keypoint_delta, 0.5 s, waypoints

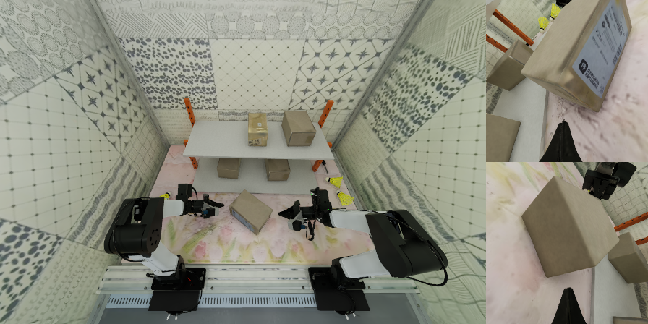R 178 713 272, -92 38 12, -21 -72 66, 0. L -103 716 316, 92 35 20, -6 61 -79, 0. Camera 783, 0 77 63, 100 0 0

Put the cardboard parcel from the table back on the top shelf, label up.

R476511468499496501497491492 L529508528499501510504484505
